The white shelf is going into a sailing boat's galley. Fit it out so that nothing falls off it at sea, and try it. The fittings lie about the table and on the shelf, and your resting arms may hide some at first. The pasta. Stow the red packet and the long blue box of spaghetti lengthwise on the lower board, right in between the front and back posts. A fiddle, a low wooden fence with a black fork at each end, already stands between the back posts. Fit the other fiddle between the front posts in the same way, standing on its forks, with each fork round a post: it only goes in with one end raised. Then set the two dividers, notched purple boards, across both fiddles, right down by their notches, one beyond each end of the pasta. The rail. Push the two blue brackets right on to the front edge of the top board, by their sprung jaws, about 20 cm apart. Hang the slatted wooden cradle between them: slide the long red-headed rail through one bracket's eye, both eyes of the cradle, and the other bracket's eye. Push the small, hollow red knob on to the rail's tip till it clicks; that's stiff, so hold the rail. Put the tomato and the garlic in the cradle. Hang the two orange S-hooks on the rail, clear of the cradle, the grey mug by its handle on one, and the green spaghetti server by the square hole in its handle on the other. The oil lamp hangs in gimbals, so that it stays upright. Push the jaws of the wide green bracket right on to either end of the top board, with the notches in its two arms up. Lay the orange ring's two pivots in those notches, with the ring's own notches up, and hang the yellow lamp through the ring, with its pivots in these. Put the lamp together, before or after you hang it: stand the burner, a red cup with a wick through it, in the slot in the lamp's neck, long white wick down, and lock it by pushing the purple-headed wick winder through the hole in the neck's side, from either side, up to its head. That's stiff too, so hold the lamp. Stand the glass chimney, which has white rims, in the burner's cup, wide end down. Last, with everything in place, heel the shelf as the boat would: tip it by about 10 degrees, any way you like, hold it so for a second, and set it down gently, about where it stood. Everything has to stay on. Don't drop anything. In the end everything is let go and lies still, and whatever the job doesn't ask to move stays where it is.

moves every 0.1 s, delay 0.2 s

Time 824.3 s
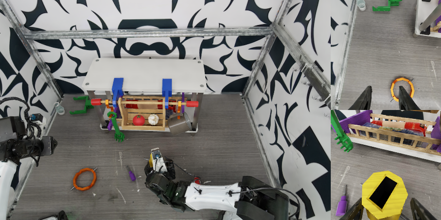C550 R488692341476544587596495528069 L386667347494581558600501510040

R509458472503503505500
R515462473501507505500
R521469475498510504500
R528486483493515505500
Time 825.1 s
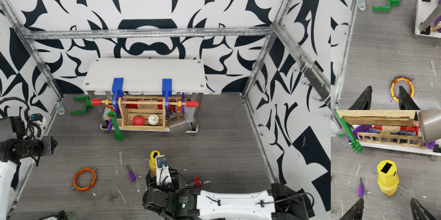C550 R493679326479548585598509519069 L386667347494581558600501510040

R527509495483521510500
R526510494482520511500
R525510494481520511500
R523510494481519511500
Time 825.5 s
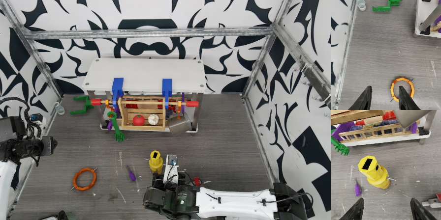C550 R500681325489558581598521498069 L386667347494581558600501510040

R522509493481519511500
R520508493481519511500
R520507493480518511500
R520506493480518511500
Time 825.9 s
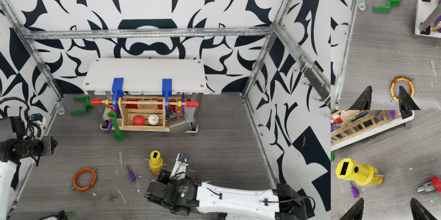C550 R505684325496570571592530475069 L386667347494581558600501510040

R520506492480518511500
R518506492480517512500
R518507492480517512500
R518507492481517512500
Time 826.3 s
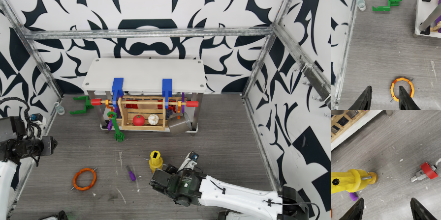C550 R511687325500581558582533453069 L386667347494581558600501510040

R516507491481516511500
R516508491480516511500
R517509492480516511500
R517510492480516512500
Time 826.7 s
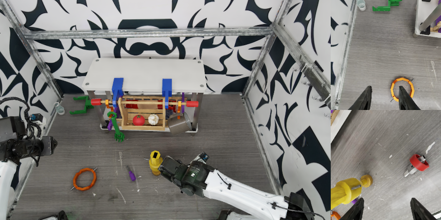C550 R516690325500590544567533433069 L386667347494581558600501510040

R516510491480516512500
R517513490480515512500
R518516489480515511500
R519518489479515511500
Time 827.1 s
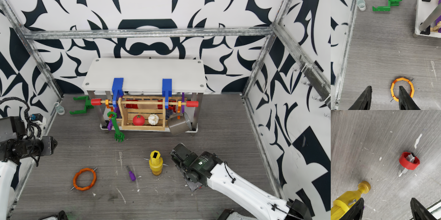C550 R522693327496595530548528417069 L386667347494581558600501510040

R518518489479514511500
R516519489480513511500
R513518488482510510500
R509515489485508509500
